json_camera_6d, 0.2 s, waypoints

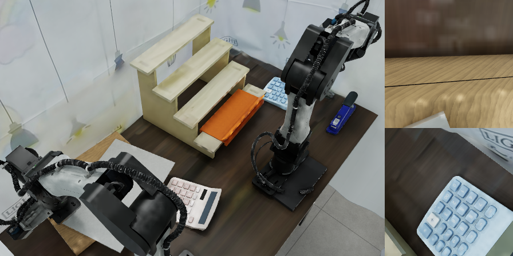R 354 -198 1086, -34 4 94, 93 18 33, 26. L -329 199 876, -24 46 85, -73 -67 16, 0. Camera 881, 0 -63 -77
{"right": {"position": [0.354, -0.198, 1.086], "rotation": [0.156, -0.982, 0.102, 0.926, 0.182, 0.331], "gripper": 0.026}, "left": {"position": [-0.329, 0.199, 0.876], "rotation": [-0.642, 0.586, -0.495, -0.729, -0.667, 0.156], "gripper": 0.000}}

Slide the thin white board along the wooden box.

{"right": {"position": [0.355, -0.198, 1.086], "rotation": [0.156, -0.983, 0.101, 0.926, 0.181, 0.330], "gripper": 0.028}, "left": {"position": [-0.311, 0.174, 0.849], "rotation": [-0.805, 0.482, -0.345, -0.572, -0.785, 0.239], "gripper": 0.000}}
